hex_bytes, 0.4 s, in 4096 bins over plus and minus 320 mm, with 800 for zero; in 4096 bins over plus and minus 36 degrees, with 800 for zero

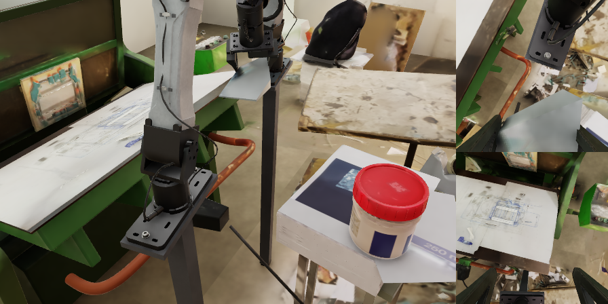R -126 143 1191, -44 88 18, 35 -1 94, 92. L 49 362 880, 6 94 35, 100 -4 -4, 77. Camera 559, -2 58 82, 100 4 0

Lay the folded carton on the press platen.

8008008008008008000008416E283D8A37B165E5FB
